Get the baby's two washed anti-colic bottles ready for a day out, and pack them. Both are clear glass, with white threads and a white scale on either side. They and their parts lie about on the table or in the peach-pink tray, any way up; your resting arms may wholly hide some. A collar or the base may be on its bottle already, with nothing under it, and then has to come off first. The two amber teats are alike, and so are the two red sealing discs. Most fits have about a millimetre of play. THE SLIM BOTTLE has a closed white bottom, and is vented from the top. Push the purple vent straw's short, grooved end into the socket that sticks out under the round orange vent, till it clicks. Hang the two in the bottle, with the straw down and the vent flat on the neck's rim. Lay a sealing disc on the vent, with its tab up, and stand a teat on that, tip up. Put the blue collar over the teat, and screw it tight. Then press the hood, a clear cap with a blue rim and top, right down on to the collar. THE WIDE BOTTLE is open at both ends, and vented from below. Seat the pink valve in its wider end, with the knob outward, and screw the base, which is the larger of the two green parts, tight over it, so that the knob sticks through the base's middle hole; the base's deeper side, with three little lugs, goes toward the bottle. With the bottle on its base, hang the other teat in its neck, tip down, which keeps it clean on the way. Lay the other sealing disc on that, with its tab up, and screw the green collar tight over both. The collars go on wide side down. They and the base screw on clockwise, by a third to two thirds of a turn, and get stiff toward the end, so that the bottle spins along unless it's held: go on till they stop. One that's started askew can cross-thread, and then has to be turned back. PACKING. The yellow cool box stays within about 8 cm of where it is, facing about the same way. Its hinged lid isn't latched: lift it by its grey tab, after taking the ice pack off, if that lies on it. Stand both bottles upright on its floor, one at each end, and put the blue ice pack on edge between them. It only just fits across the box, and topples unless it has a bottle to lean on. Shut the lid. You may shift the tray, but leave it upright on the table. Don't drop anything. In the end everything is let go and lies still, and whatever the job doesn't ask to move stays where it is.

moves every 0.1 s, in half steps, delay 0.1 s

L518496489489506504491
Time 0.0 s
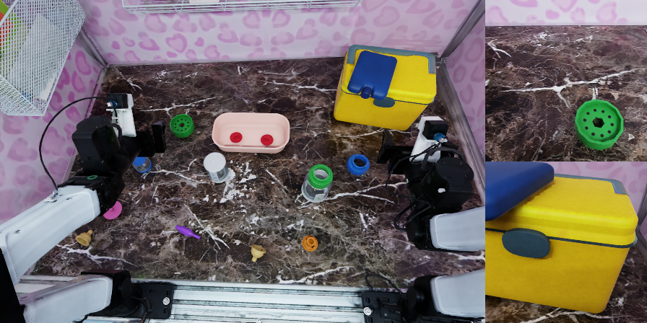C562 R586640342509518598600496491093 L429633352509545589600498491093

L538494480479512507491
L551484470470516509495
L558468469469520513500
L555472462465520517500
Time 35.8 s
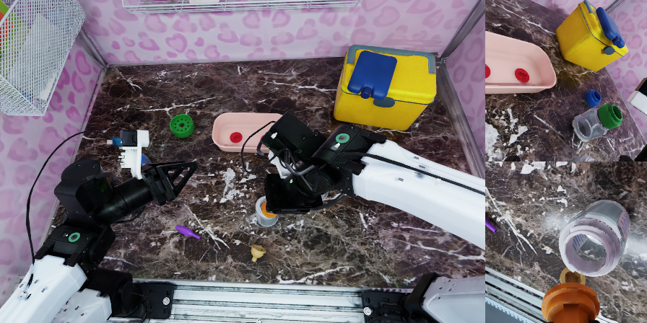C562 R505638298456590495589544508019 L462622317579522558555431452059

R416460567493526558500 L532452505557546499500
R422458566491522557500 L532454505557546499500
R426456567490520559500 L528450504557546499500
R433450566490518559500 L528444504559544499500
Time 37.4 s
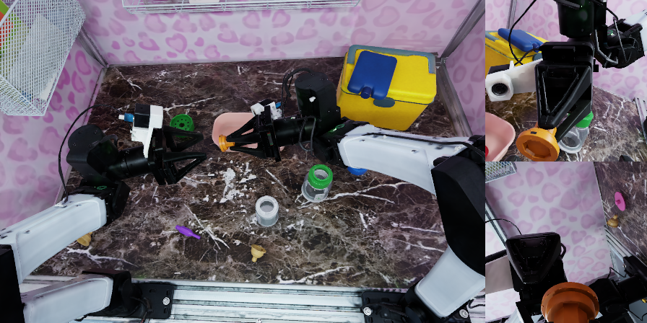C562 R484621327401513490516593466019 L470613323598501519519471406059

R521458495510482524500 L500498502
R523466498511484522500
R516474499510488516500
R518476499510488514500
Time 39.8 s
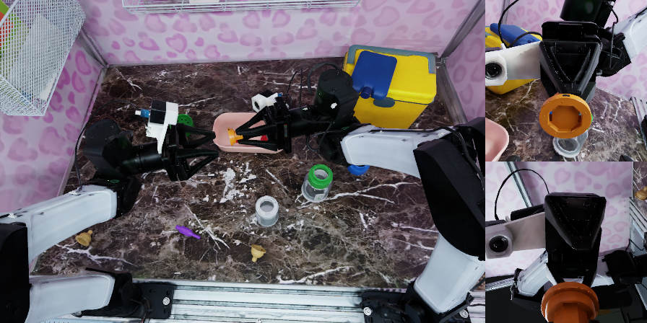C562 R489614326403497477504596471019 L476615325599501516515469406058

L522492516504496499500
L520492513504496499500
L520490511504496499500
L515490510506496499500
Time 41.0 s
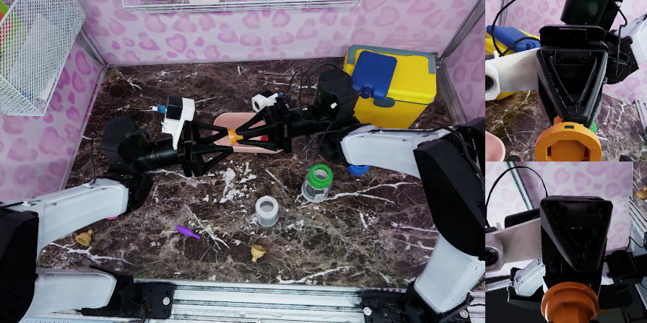C562 R489615326403497477504596471019 L482615327599501516516469406058

L501492504
L502496502
hold
hold
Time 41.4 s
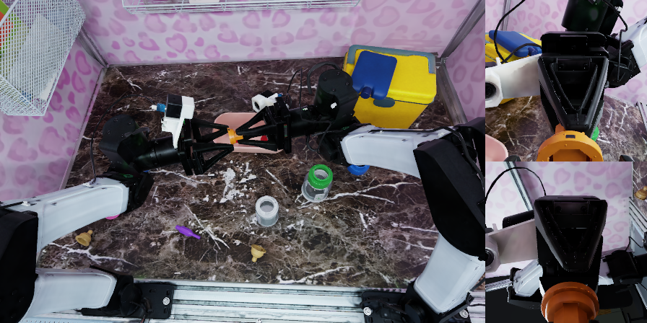C562 R489615326403497477504596471019 L483614327598500517517471406058

hold
L500502500500500500460
L500502500500500500460
L500500500500500500461
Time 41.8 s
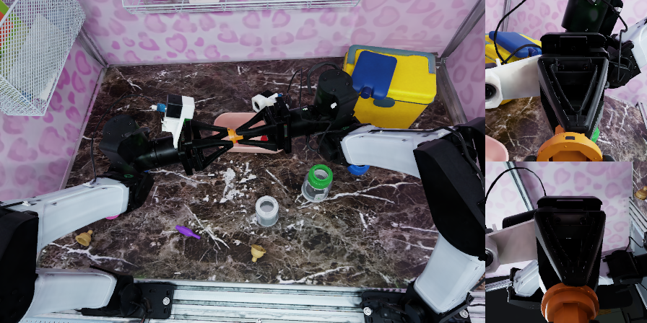C562 R489615326403497477504596471019 L483614327598500517517471406037

L500500500500500500464
L500500500500500500464
L500500500500500500464
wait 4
R500498500500500500516
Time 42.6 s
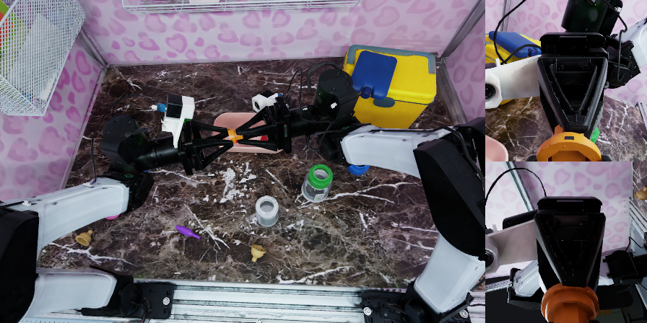C562 R489615327403497477504596471019 L483614327598500517517471406036

R500498500500500500516
R500498500500500500511
hold
hold
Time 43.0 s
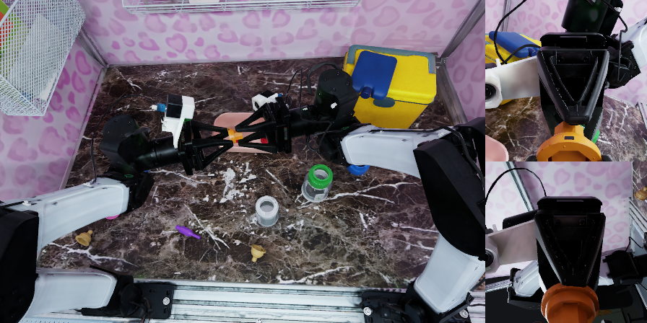C562 R489615327403497477504596471034 L483614327598500517517471406036

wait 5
R526500504
R551500508500502498500
R568504505501508494500
R570508491500512490500
R557514471501520484500
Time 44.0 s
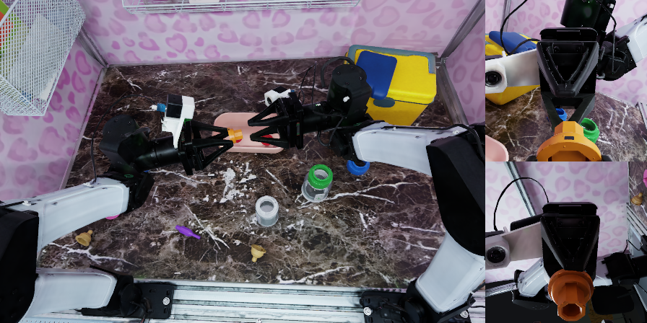C562 R497614330402499482504595470034 L483614327598500517517471406036

R545526463497526479500
R537540461494534473500
R534550467493540468500
R535554471493546466500
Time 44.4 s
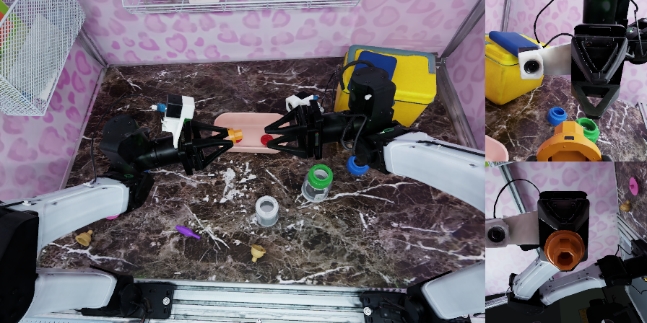C562 R504614323400507493509595471034 L483614327598500517517471406036

R537556472493548466500
R537556474492548464500
R534554475492548464500
R534554475492548464500
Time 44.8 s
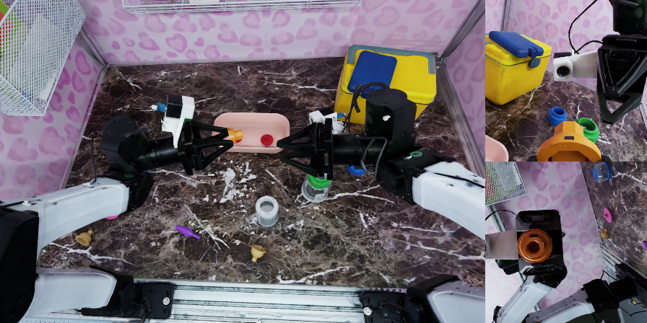C562 R510617318404521516515593467034 L483614327598500517517471406036

R539558474492550464500
R543560474490550464500
R547558475490552464500
R538552488488540472500
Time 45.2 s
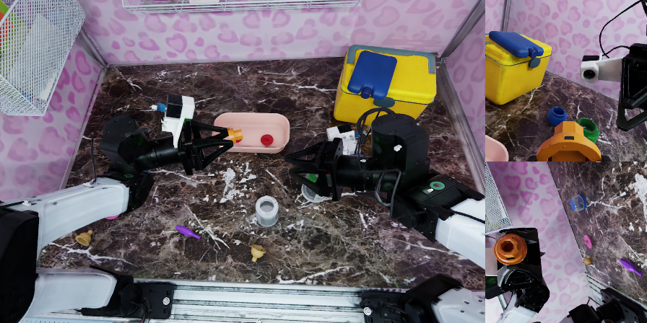C562 R514621312413535534522591464034 L483614327598500517517471406036

R538552490488540474500
R535554494488538476500
R533550485490536476500
R530538491493528483500
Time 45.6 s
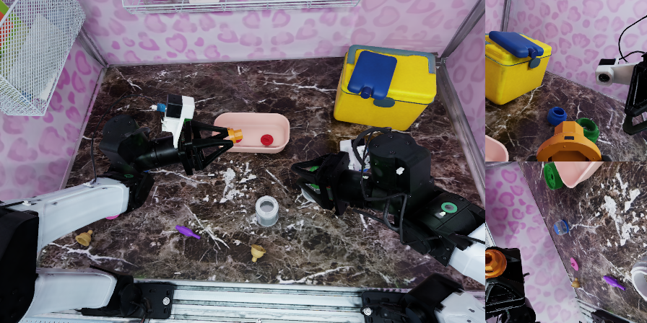C562 R517624309424545546526587458034 L483614327598500517517471406036

R529536497492526485500
R529536497492526485500
R526536490492524485500
R524534490494522485500
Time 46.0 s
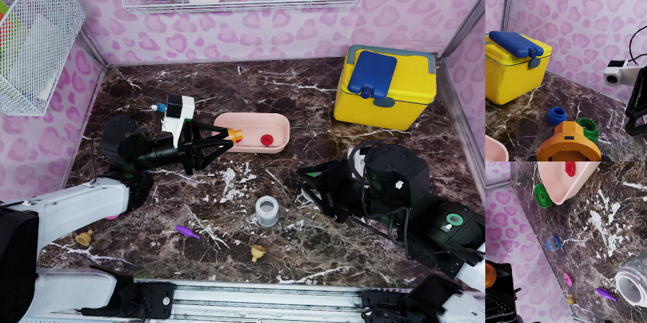C562 R520626307432550553527585455034 L483614327598500517517471406036

R526534492494522487500
R525534494494522487500
R521530495496518489500
R518526499495514491500
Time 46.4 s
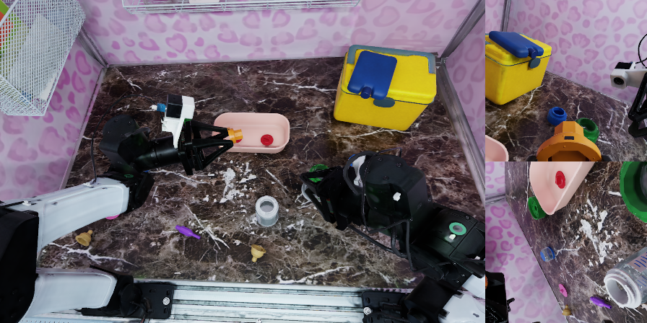C562 R521627305438554557528583452034 L483614327598500517517471406036

R514524500497510493500
R512522500497508495500
R510520500497506495500
R508520499497506495500
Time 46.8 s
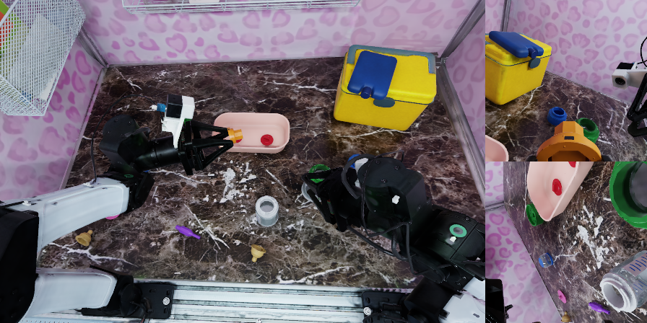C562 R522628305440555559528583451034 L483614327598500517517471406036

R506516499
R504510499
R502506500
hold
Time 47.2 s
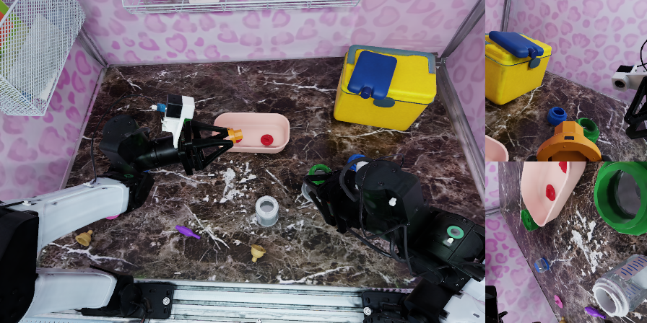C562 R523630305443557559528582449034 L483614327598500517517471406036

hold
hold
R488498500503492492505 L473500514500490500490
R477494502504484486505 L447500530500482500490
R473490504505482483500 L438502533500478500490
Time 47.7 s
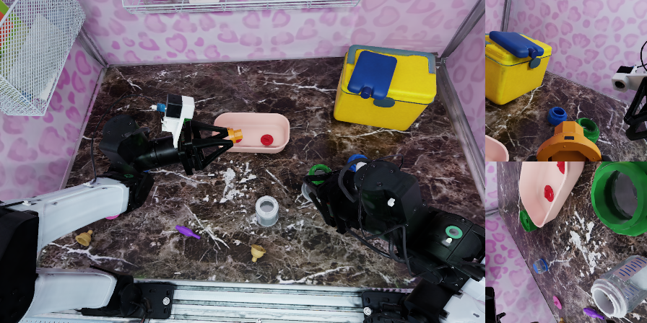C562 R523631305443558558530581449038 L482614328598500519518471406036

R468476509509478481500 L428502535500476500490
R464468508513474482500 L426502529500476500490
R466472509513474482500 L427498527500476500490
R465478506512472478500 L425498526502476500490
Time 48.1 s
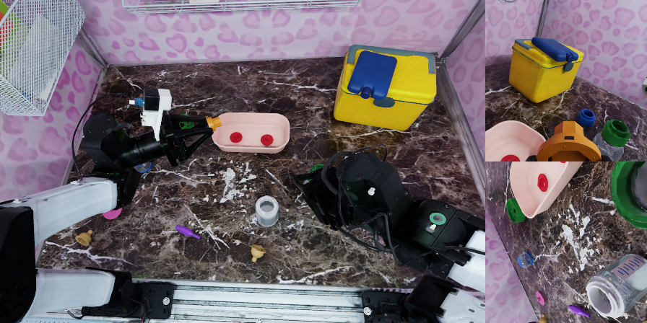C562 R519631306444563554542578454039 L470614336594501534532471410036

R461478506512470476500 L425498526500476500490
R461480506512470478500 L429502525500478500490
R457480505512466476500 L433502526500478500490
R453484505513464472500 L435502524500480500490
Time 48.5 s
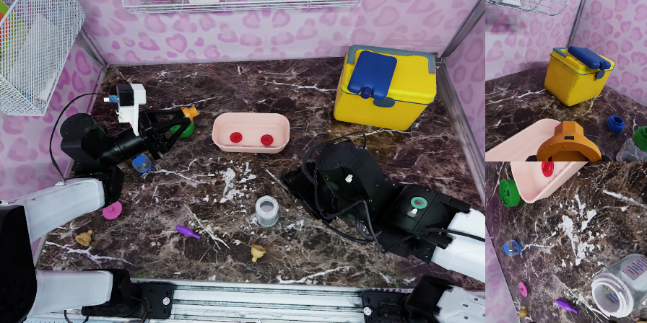C562 R513629306444567548556574463039 L458614342588500547545472415036

R442486505515458470500 L446500522500484500490
R441488505515456468500 L459502518500486500490
R445494503515456468500 L478500511500494500490
R443496501515454468500 L489498506
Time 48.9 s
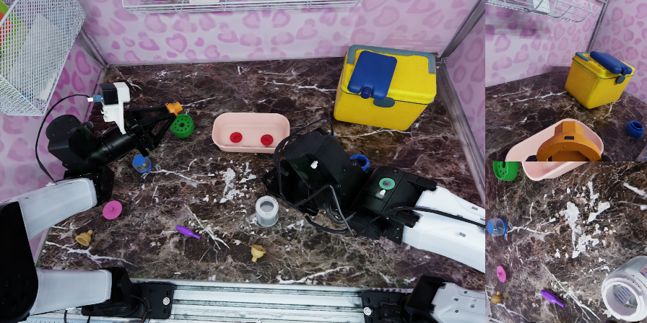C562 R504629307445573541572566479039 L450614344584501555552471420036

R445500499515454468500 L491498505
R443504499515454468500 L493498503
R444508497515452468500 L494498501
R444510495513452470500 L494498501
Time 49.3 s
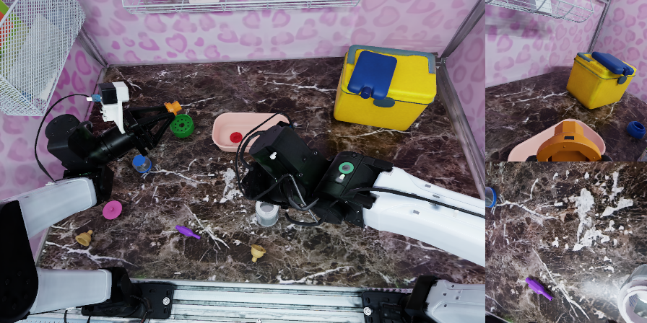C562 R495630307449579533584555500039 L450614345584501555553471420036

R444514493513452470500 L496498501
R446516493513452470500
R445520489513450472500
R447522489513450472500
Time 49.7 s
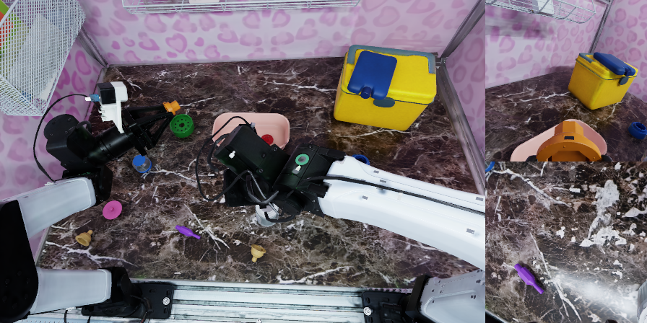C562 R486633306453585526588542522039 L449614345583501556553472420036

R448526485513450472500
R448528483510450473500
R448532482510450473500
R450534482508450473500
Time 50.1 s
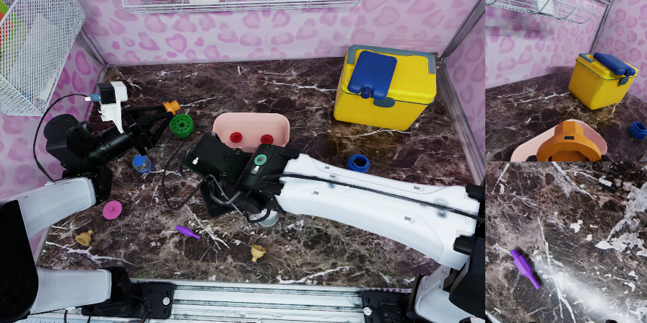C562 R476637304459589520584529545039 L449614345583501556553472420036

R453538478508448473500
R455542477508448473500
R458546473508448475500
R460546471506448475500
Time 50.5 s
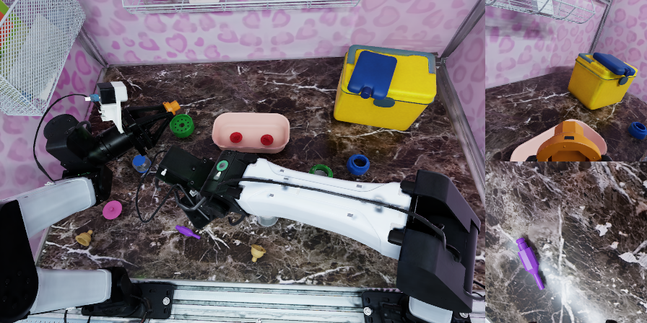C562 R468643301466593514574517565039 L449614345583500555553472420036

R475532480505462481500
R479528482505466483500
R484526485503470484500
R480526485502470486500
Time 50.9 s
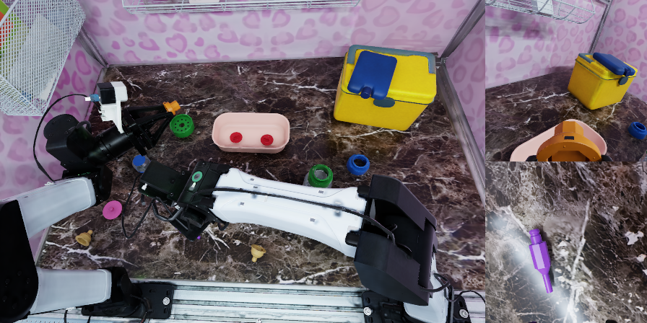C562 R463648298472595511561509579039 L449614345583500555553472420036

R486524486500476488500
R492524487500480490500
R489518490499482492500
R487516490499482492500
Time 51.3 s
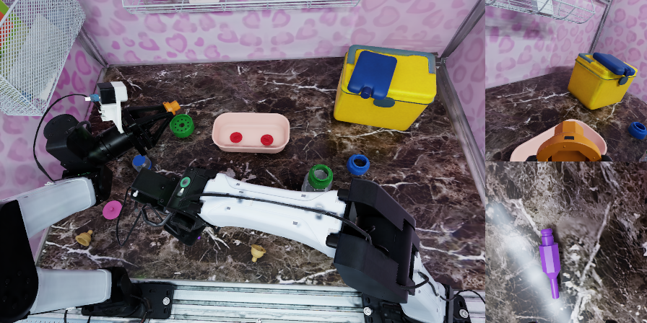C562 R460651296475596509552506585039 L449614345583500555553472420036

R487518490499482492500
R492516489499486492500
R494518489499486492500
R493518491499488492500
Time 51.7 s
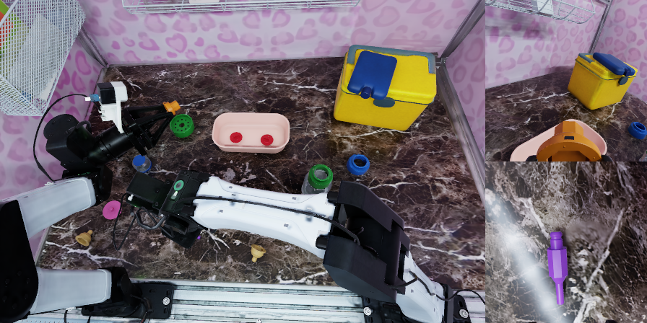C562 R459653295477597508547504588039 L449614345583500555553472420036

R493514493499490494500
R497512495499492496500
R501508496499494496500
R500508498499496496500
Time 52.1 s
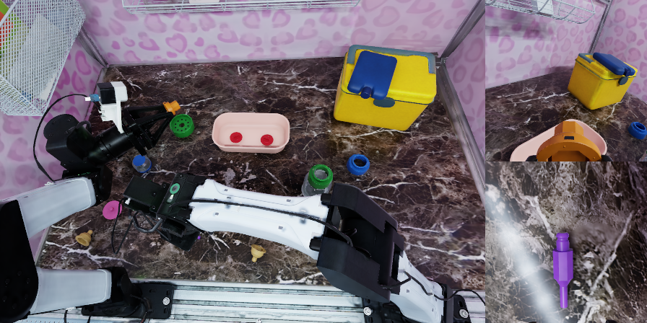C562 R458654294478597508544503590039 L449614345583500555553472420036

R500508498
R500506498
R498506498
R498504498
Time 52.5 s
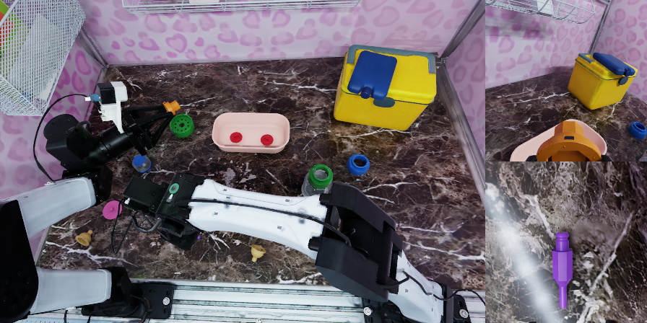C562 R458654294479597508543502590039 L449614345583500555553472420036

R500504498
hold
hold
hold
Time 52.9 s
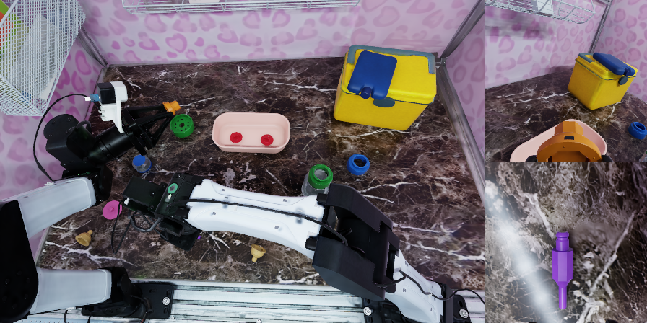C562 R458655294480598508543502590039 L449614345583500555553472420036

R494520497
R490538498498498502500
R486552500
R486556502
R488550502
R490532500
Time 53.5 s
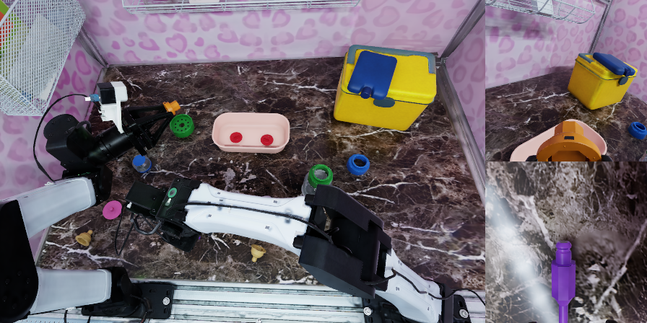C562 R457661294481598507542502591039 L449614345583500555553472420036

R490526500
R490522500
R492526501
R494530499
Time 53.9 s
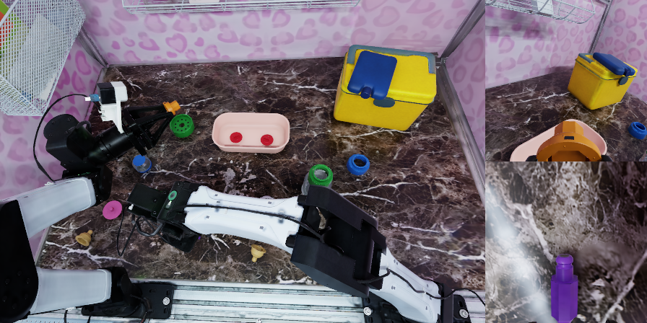C562 R455664295480598508542502591039 L449614345583500555553472420036

R496526499
R496524499
R496524499
R496522497
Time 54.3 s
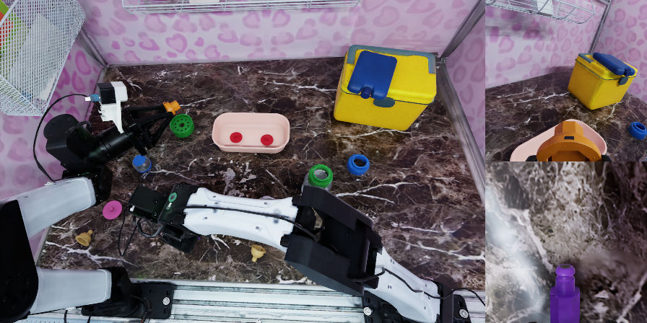C562 R455667295480598508542502591039 L449614345583500555553472420036

R498518498
R500512498
R500510498
R500510498
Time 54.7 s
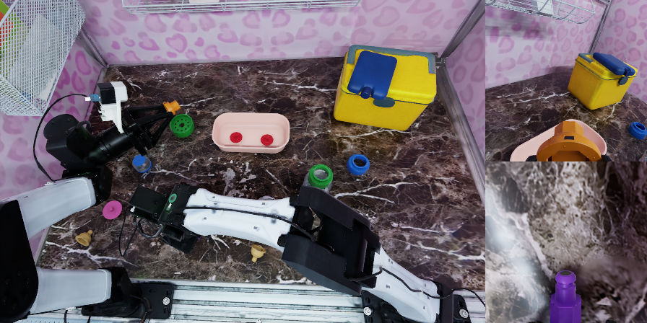C562 R454668295479598508542502591039 L449614345583500555553472420036

R500508498
R500506498
hold
hold
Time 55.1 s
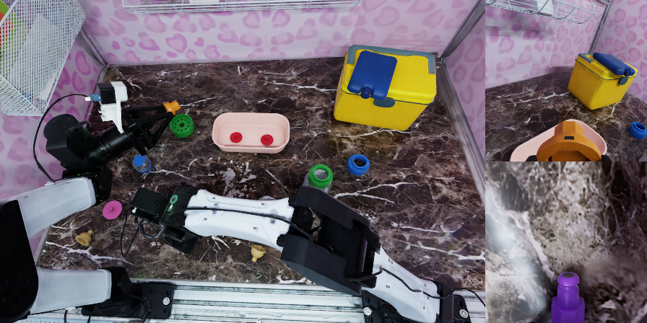C562 R455669295479598507542502591039 L449614345583500555553472420036

hold
R500500500500500500462
R502500500500500500462
R502500500500500500484
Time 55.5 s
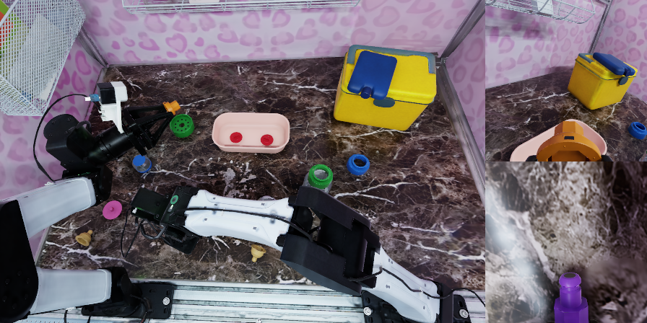C562 R454669295479597507542503591017 L449614345583500555553472420036

R502500500500500500485
R502500500500500500485
R502500500500500500485
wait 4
R508476503502498500490
R513452506504496501490
R528428517512490504490 L509504483488502498490
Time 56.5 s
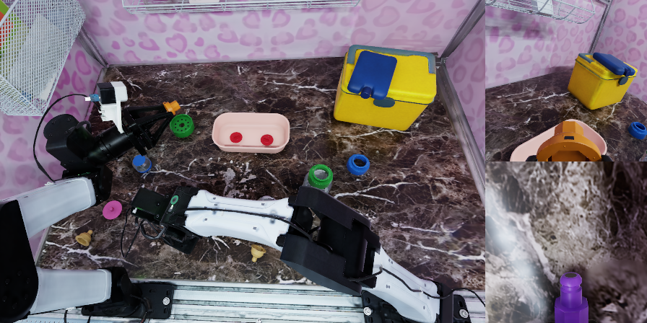C562 R454669295478597507541503591016 L449614345583500555553472420036

R541404525517484507490 L520508467476506498490
R530404525517486509490 L520508467476508498490
R528396539524482516490 L527512458470510497490
R535404546528478515490 L532524452464512496490
